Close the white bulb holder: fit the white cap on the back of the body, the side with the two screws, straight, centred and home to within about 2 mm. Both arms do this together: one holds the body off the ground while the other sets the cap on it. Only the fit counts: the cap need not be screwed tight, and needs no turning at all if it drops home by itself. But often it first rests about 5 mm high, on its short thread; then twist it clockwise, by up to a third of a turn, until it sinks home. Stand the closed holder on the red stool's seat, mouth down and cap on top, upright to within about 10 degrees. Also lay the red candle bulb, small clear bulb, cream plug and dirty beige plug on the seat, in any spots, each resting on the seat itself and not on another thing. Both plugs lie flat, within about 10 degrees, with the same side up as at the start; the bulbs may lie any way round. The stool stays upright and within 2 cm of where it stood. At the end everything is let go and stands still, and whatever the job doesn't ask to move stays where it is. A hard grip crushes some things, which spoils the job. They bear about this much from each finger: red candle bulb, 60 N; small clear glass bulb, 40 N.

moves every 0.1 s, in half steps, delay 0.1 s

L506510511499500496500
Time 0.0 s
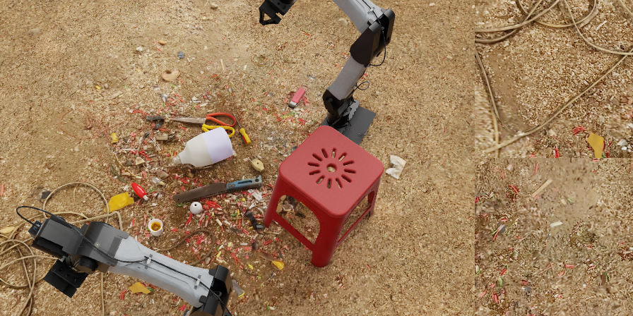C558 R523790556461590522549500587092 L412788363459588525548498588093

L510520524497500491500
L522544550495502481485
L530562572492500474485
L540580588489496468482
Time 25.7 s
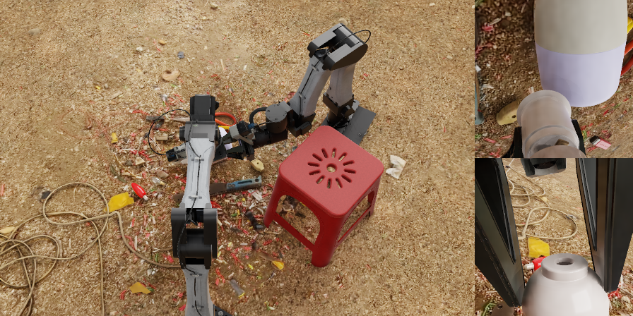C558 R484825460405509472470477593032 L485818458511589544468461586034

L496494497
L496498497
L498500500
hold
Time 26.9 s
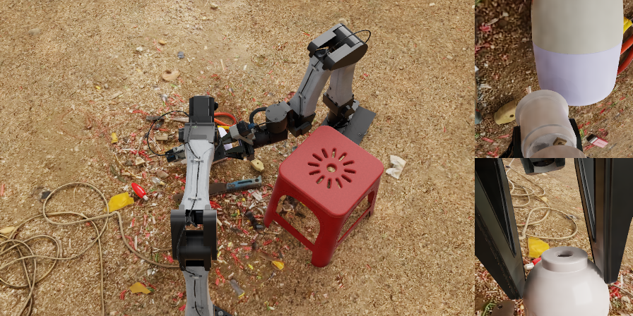C558 R484825460405509472470477593032 L484817458511588546467460585034

L501524506
L503528505
L503528505
R503500496 L505524505
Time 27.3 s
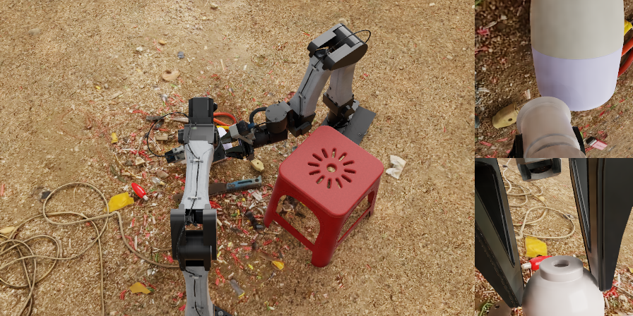C558 R484825460404509473471477593032 L484819458511588546467459585034

R503500496 L505520505
L506518503
L506518503
L506518503
L506518503
L506518503
L504518503
L501518504
L502516502
L501516504
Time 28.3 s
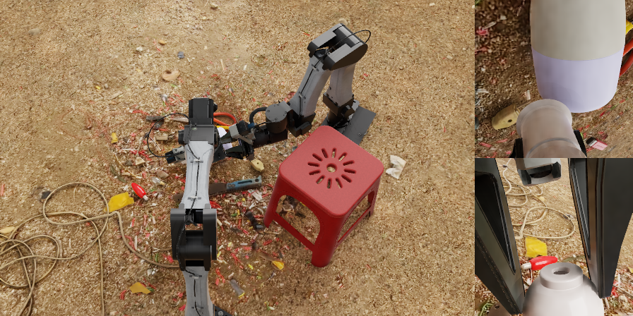C558 R484825460404509473471477593032 L484820459511588546467459585034

L502514502
R501496496 L502512502
R501494496 L500510500
R501492496 L500508500
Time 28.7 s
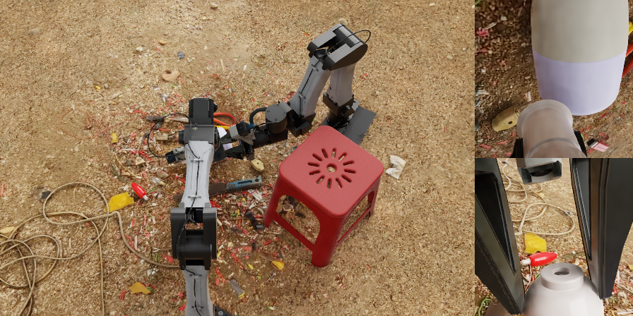C558 R484826461404511473471476593032 L484821459511588546467460585034

R501492496 L500506500
R501492496 L500506500
R499492496 L500506500
R499492496 L500506500
R499492496 L500506500
R499492496 L500504500
R499492496 L500506500
R499492496 L500506500
R499492496 L500506500
R499494496 L500506500
R499494496 L500506500503528509500
R499494496 L500506500507554517500
R501494496 L500506500512576526500
R501494496 L504508501515588529500
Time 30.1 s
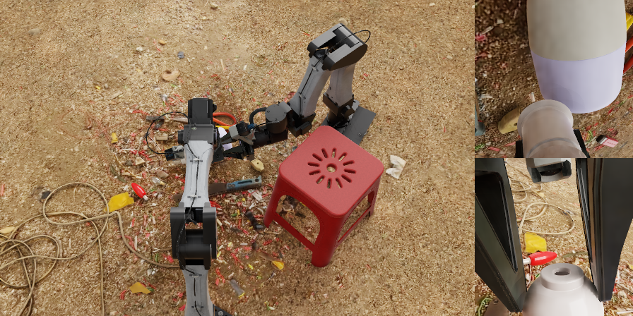C558 R484826461404510473471476593032 L484821459513588546479457588034

R501496496 L504510499517594531500
R501496496 L504512499517596533500
R501496496 L504512499516598535500
R500496498 L504510501516598535500
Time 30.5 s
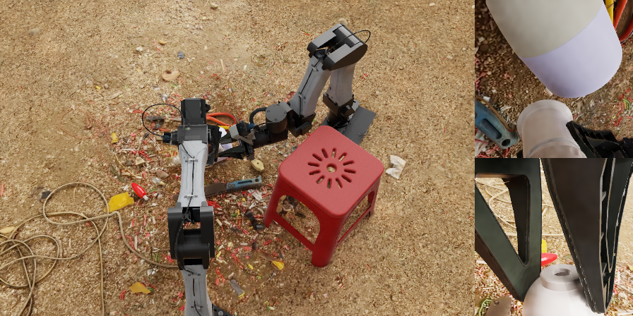C558 R484826461404510473471476593032 L484820459521586546522450584034

R500494498 L504508501518600536500
R498494500 L504504501520600536500
R498492500 L504506501516574527500
R498494500 L502506502509548516500
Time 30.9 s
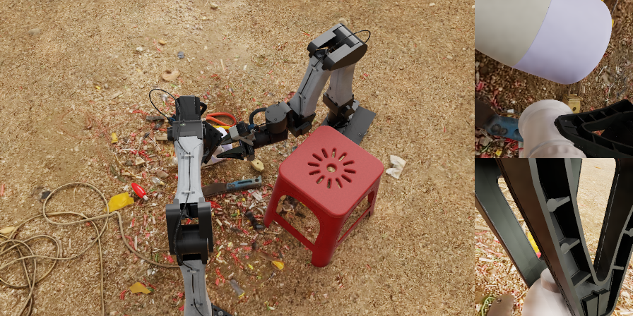C558 R485826460405511472470476592032 L485821459529587541562450561034

R498494500 L500504502505526509500
R498494500 L498506502503514507500
R498494500 L498506502501510506500
R498494500 L496506501499508504500
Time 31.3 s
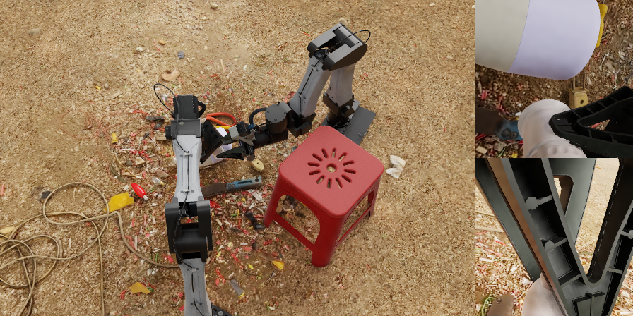C558 R485826460405511472470476592032 L485821459531586540571451551034

R498494502 L496506501499506504500
R498494500 L498506502499506504500
R498494500 L498506502499504504500
R498494500 L496506501499504504500
R498494500 L496506501499504504500
R498494500 L496506501499504504500
R498494500 L496506501499504504500
R498494500 L496506501504530513500
R498494500 L498508502508556522500
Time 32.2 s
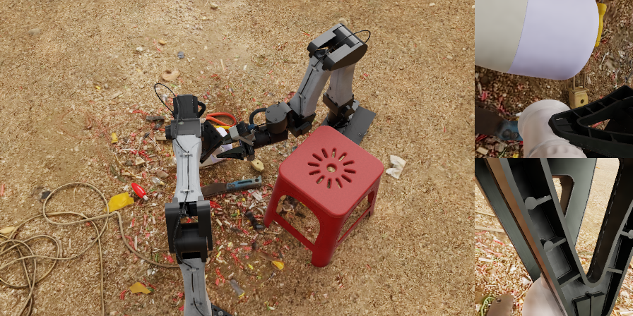C558 R485826460405511472470476592032 L485821459531586540572451549034

R498496500 L498508502513576529500
R498496502 L498508502517586531500
R498498502 L498508502519590532500
R497498504 L500506502521592532500
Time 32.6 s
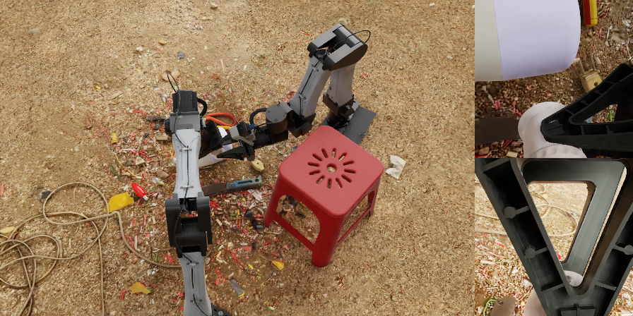C558 R485826460405510472470477593032 L485821459533588533589459520034

R497500504 L500506502521594532500
R499502504 L498506502521596534500
R499504504 L496510501516572525500
R501504504 L495510503513546518500
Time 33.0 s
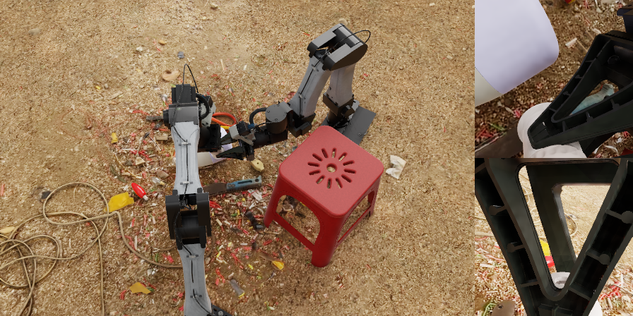C558 R484825460404510472471477593032 L486820459535590526593470479034

R502504502 L496510501506526511500
R502504502 L494510501503516509500
R502504502 L496510501501512506500
R502504502 L494510501501508506500
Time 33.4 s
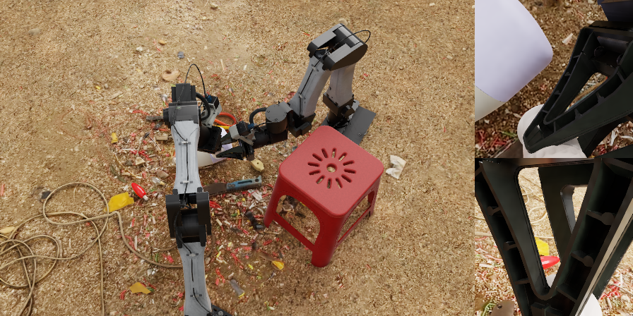C558 R484825460404509472471477593032 L486820459535590525590474466034

R502504502 L494510501501506506500
R502504502 L494510501499506506500
R502504502 L494510501499506506500
R502504502 L494510501499506506500
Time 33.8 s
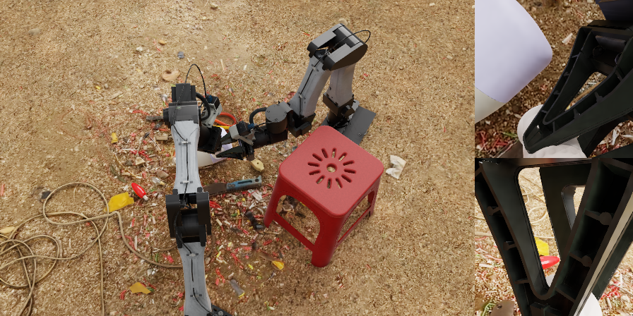C558 R484825460404509472471477593032 L486820459535590525590475465034

R502504502 L494510501499504506500
L494510501499504506500
L494510501499504506500
L496512501504532515500
L496516501510560524500
R502504502 L495516503510554522515
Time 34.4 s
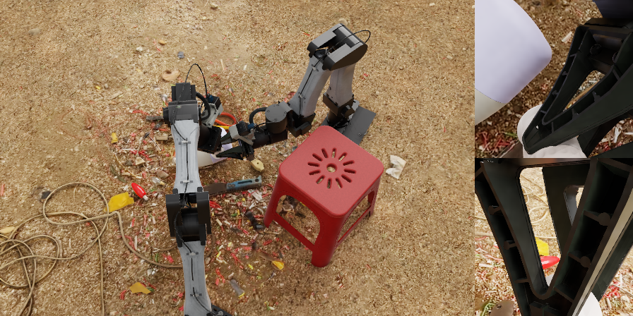C558 R484825460404510472471477593032 L486820460535590524588476459034

L498516502509540518515
L498512500504524513509
R501506506 L498500498502514511500
R501506506 L495496495503510509500
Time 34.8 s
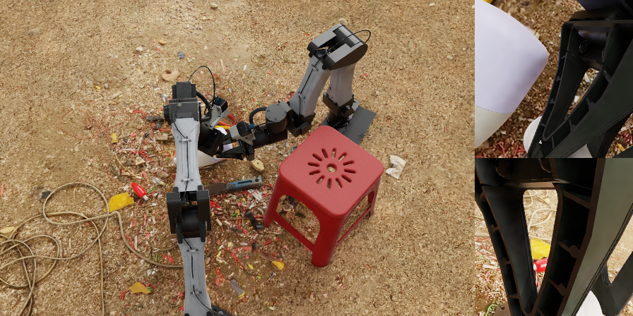C558 R484825459405509470469476592032 L485822460535591521581482444048

R501506506 L489490492503506509500
R501506508 L481468482505506509500
R501506506 L472448473509504508500
R501506506 L463418467517504509500
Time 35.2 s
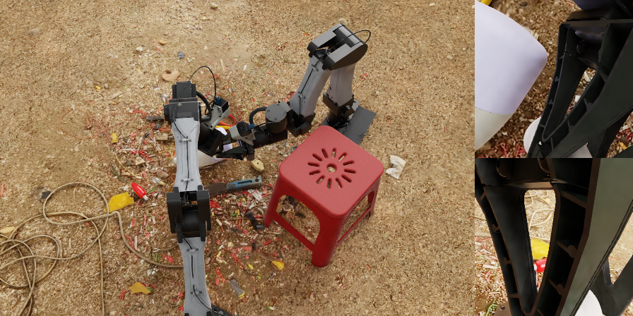C558 R484825459405509470469476592032 L486822460535591521580483442048

R499506508 L454392458523504508500
R511516504498498489490 L453390457523502508500
R522534500497492483490 L458392462523502506500
R550536494486480473490 L462418471517494507500
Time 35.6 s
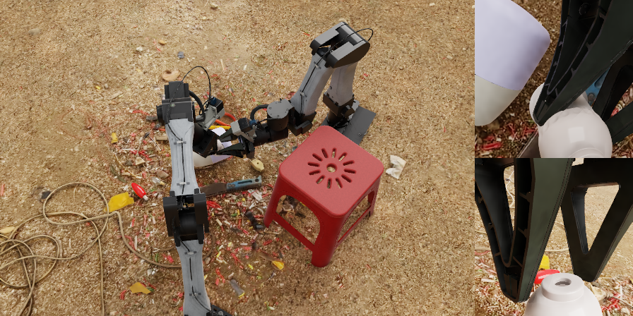C558 R485820460404505471470480593032 L481816456533591523580486441048

R577542491480468462490 L467438480513486506500
R589514491476462463490 L450458483507466507495
R589478489473460471490 L430474482501448508495
R575440490480466486490 L411488477496432510500
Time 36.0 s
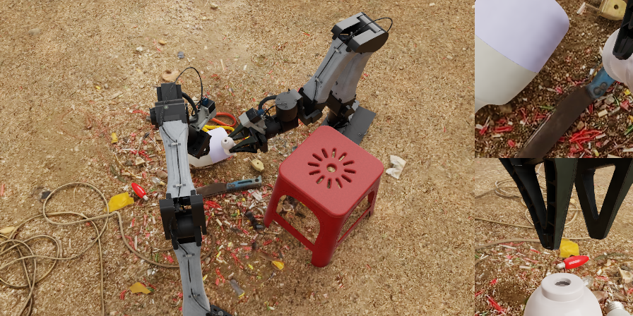C558 R495817459410512458457495590032 L475817455529592524585487448045

R564424493488474498490 L403496473494422511500
R556410491499480508490 L402500469496416511500
R551390488505484517490 L402498469498414512500
R564390485509484520490 L400498467500412512500
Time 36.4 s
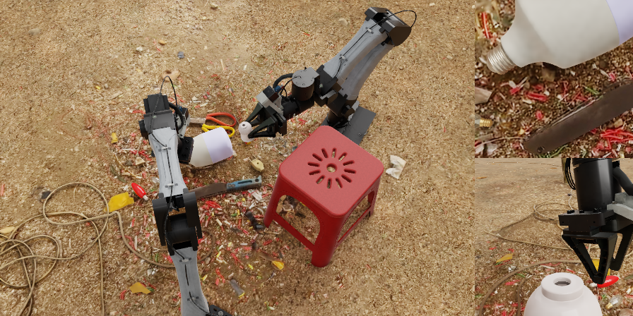C558 R506799459416505446446503584032 L461828454515596525598489483044

R574402482513486520490 L400500467502410514500
R591428479514482515490 L401502463506410515500
R598444482514482511490 L401502461507410515500
R609474482514476502490 L404498459509412516500
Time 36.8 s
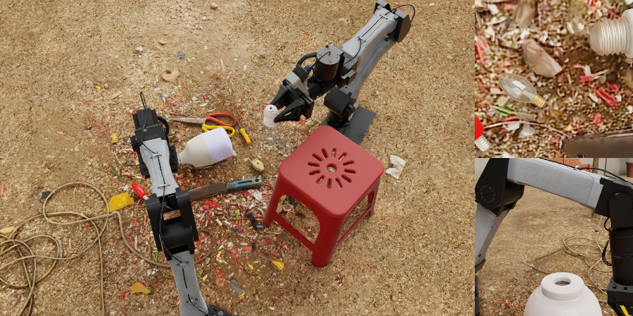C558 R523778456424494435435498576032 L447840450499597523597495526044

R615494479515472496490 L405494461511414518500
R611522480514468490490 L424480469511430516500
R603538481515468486490 L441466476514446515500
R571548486517478487490 L460452487514466513500
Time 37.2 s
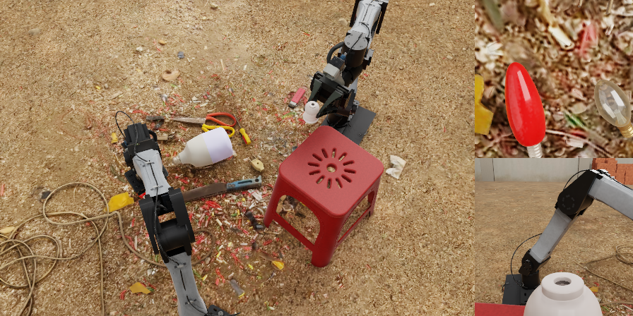C558 R547773453443495418418497557032 L436849445485597519580501560044

R544544489514488488490 L473444489512480510500
R514536492514500492490 L478438496512488510500
R499530494513504496490 L480436497512492510500
R491530492513506498490 L482436499512494510500
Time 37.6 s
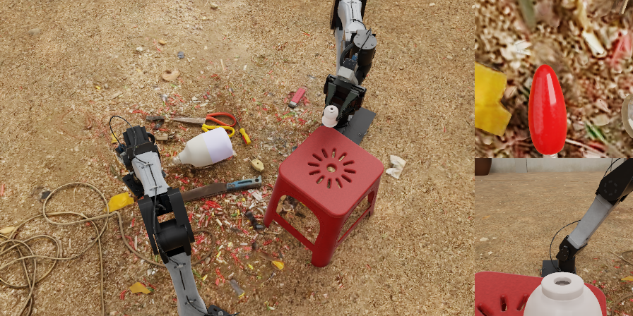C558 R556775452452498412412501548032 L434850444482597517574502567044

R493528491512504500490 L482436499513496508500
R496530489514502500490 L484442499511496508500
R496530487514502500490 L490458498509498506500
R496528487514502500490 L496478499
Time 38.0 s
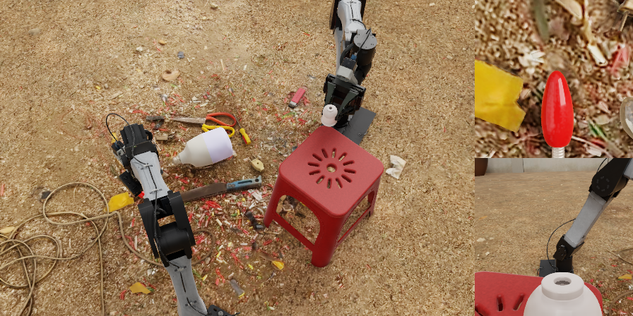C558 R555776453451499413413501549032 L432844444478595521573501568044

R496522487510502500490 L500492500
R497518491508500501490
R499510496
R501508496
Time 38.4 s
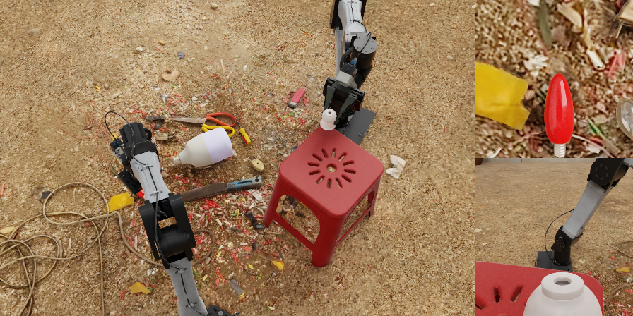C558 R555778451450502413413500550032 L431842444477595522573501569044

R500508498
R500508498
R500506498
R500506498
R500506498
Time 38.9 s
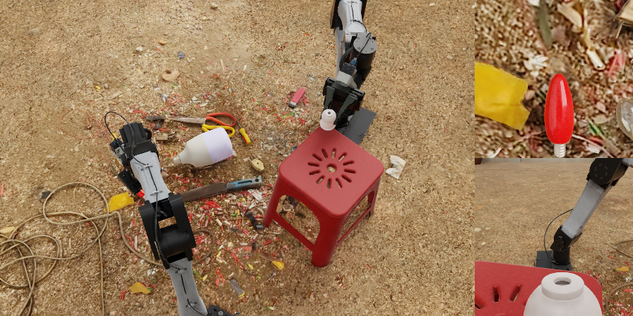C558 R555778452450503413413499550032 L431842444477595522573501569044

R502506498
R502506498
R500504498
hold
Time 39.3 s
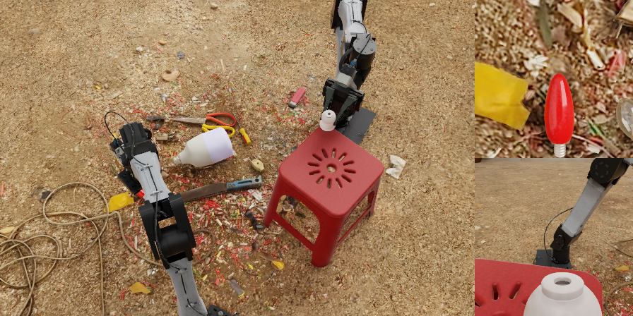C558 R555779451450503413413499550032 L431842444477595522573501569044

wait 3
R500506500 L502512500
R500512500 L504520501
R502526500 L504544501498498500494
R502532502 L504564501498498500494
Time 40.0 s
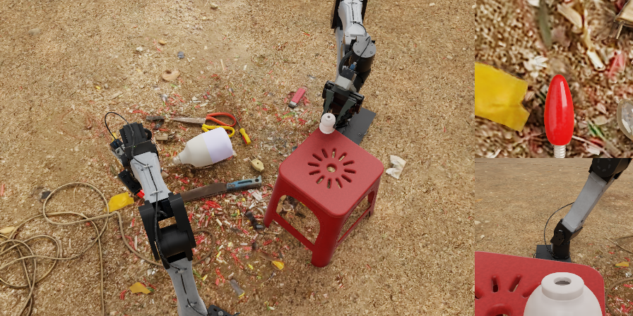C558 R555782451450505413413498549032 L431843444477595523573501569043

R501530504 L499580504496498499495
R501528504494502499490 L497590504494498497500
R501518506494502499490 L497586504492498497500
R501512506494502499490 L496576499492498497500
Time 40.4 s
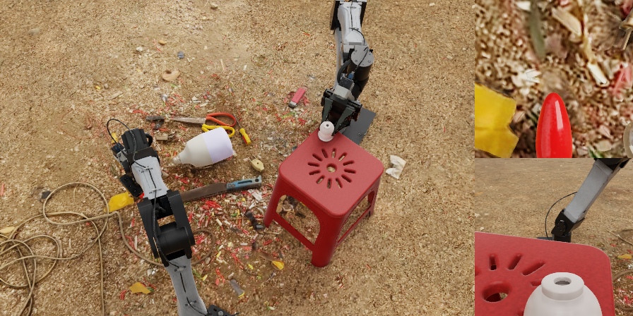C558 R555789450451506413413497549032 L430851446476594525573500569037

R499500508492502501490 L496556499494498497500
R497502508 L498544498
R497502506 L501534496
R499502504 L503530496
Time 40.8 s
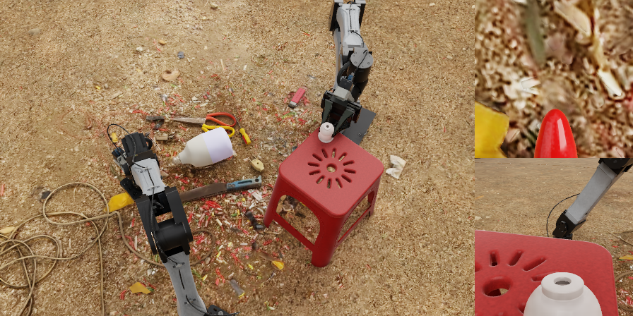C558 R555790450451504413413498549032 L430856446477594523572501569037

R499502504498502500528 L503528496
R499502504500502500528 L503528496
R497500506498502500518 L503528496
R497494506 L503526494
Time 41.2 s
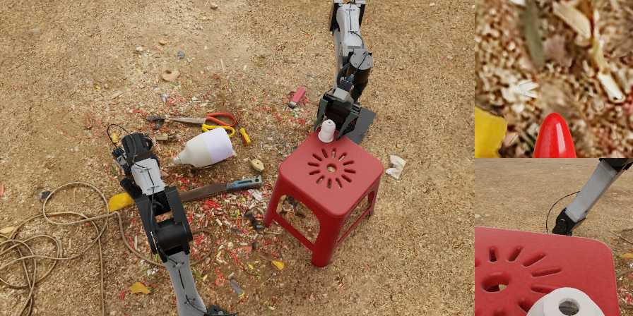C558 R555791450451504413413498549059 L430857446477595523572501569037

R499494504 L503516496
L500504498
hold
hold
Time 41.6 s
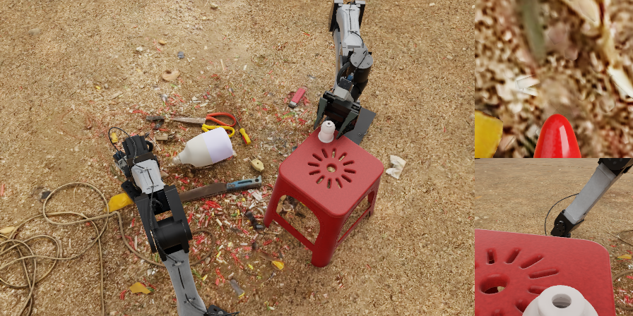C558 R555791451450503413413498550059 L430860446478595521572502569037

hold
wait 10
R500488500 L500498502500500500494
R500476500 L500498502500500500494
R500446500 L500498502502500500488
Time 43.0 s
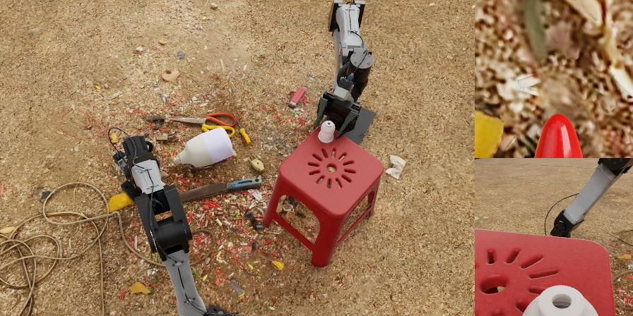C558 R555790451450504413413498550059 L430860445478595521572501569033

R500420500 L500498502502500500488
R490402500505500507496 L500498500500500500488
R484400501512502512500 L502498500500500500488
R467408501526500525489 L502486498500500500494
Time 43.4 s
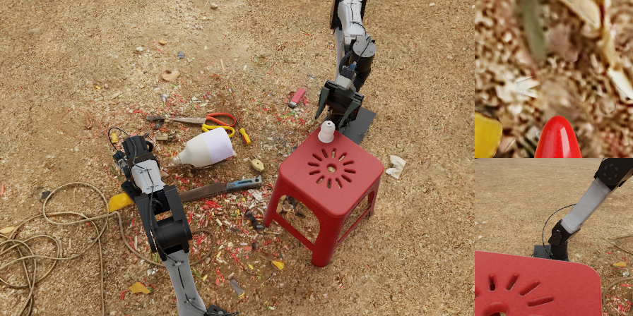C558 R554779452449505414414496551057 L430860446478595522572501569023

R459420501539498533491 L502472498500500500494
R453448500552492537493 L513440498500502500494
R456470497558484538500 L522406502502504500504
R456502495566476532500 L548374516508514503500
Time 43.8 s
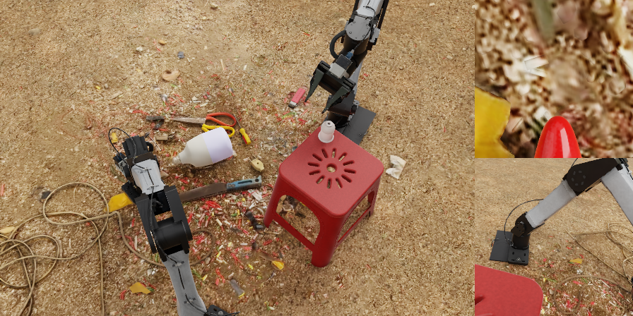C558 R544768455442518421420473553046 L431859442480597516572503569023

R458524495569470526500 L568350532515520505500
R456548498570464516500 L599344535517532505500
R455562504567462510500 L614350532515538505500
R454580510565458499500 L620360523513542504500
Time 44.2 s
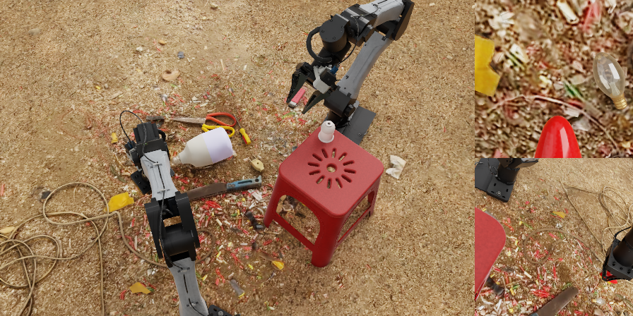C558 R534776458445546430419451532046 L443842442482597517578504562023

R455592515560454492500 L623364517515546505500
R454604520553452485500 L624366511517550505500
R457610523548450480500 L627366506519554505500
R459618523545448475500 L630370502520558503500
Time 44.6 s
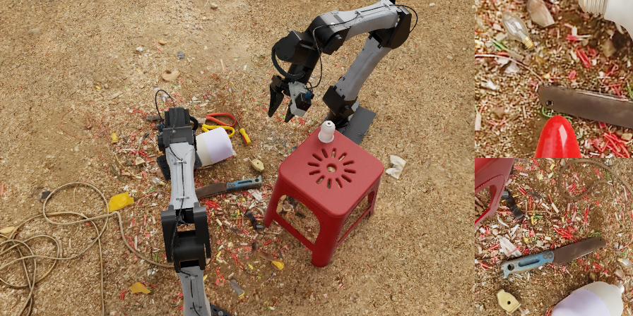C558 R525797464464576446409458500046 L463824442486596523590503543023

R459616523539446474500 L633374496520560503500
R457620523535446474500 L635380493522562502500
R457626523535446472500 L638384487524564502500
R458622519533448475500 L641388482524564500500
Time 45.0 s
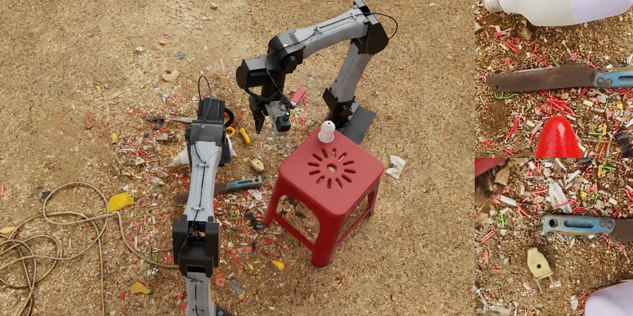C558 R519819469494593463406482470046 L485809441494595532599502514023

R454618520532450481500 L642390478524566500500
R460590518524460488500 L646398474525566498500
R469566515517470493500 L649406471525566496500
R476530508508482499500 L651422469521564495500
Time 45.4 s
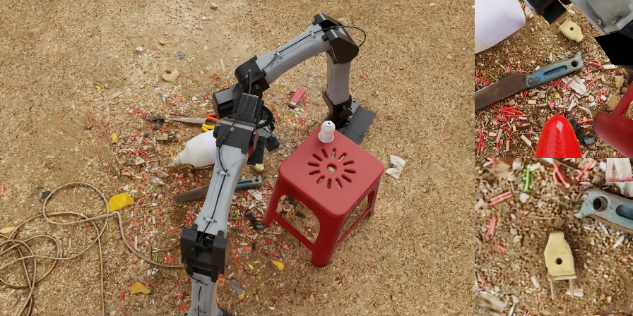C558 R515839472514597480415502447046 L508794438507591541598501481023

R481510503502490502500 L652436467519562495500
R486502500 L636468477511554498500
R488502498 L617492481504546501500
R488502498 L580520495497530504500
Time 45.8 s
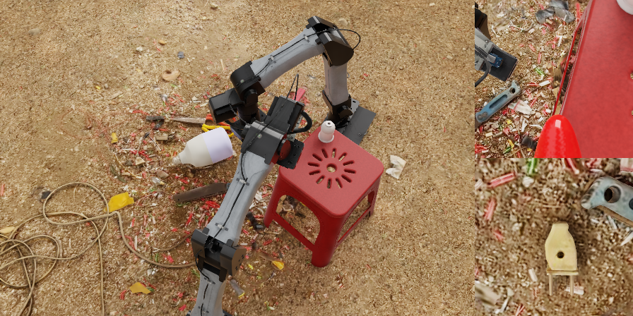C558 R513841473515598484418503442046 L531784432523586545588501453023

R490502498 L554538503493520507500
R492502499 L532540505493512507500
R496504499 L523538506495510505500
L518524501497508504500
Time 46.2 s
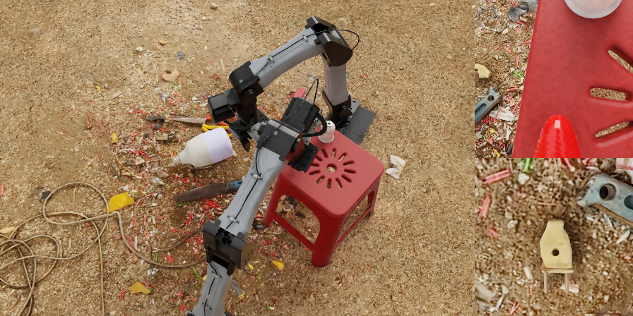C558 R512841473515598484419503442046 L539791433524589539585501447023

L515522496497508504500
L513510494500508502500
L513508494500508502500
L513500494502508500515
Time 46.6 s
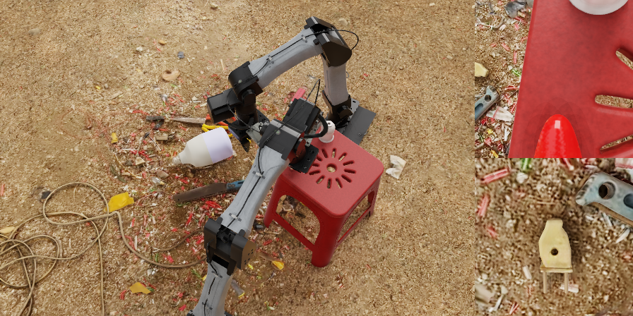C558 R512841473515598484419503442046 L539794434523590537584501446023

L513498494502508500515
L513498494502508500510
L512496492502508500500
L509496493502506500500
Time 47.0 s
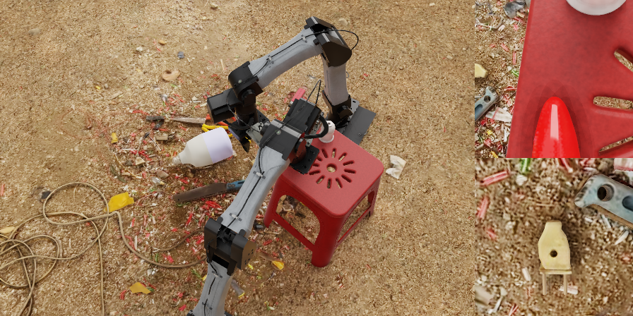C558 R512841472515597483418502442046 L540794434523590537584501446037

L507498497
L502498498
hold
L500496498
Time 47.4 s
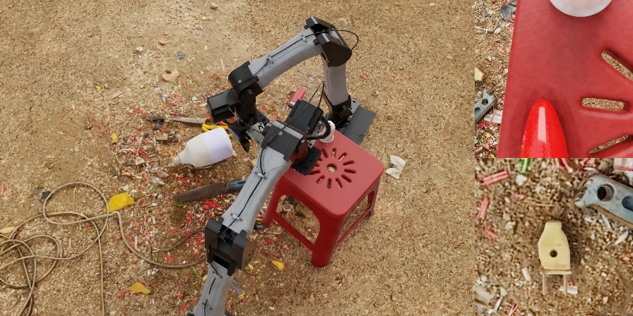C558 R512841472515597483418502442046 L541795433523590537583502444037

L500494498
L500494498
L498494500
L498494500
L498494500
L498494500
L498494500
R502510498 L497486495502500498500
R505520497 L495478493503500496500
R514546492502498498500 L486458487507500495500
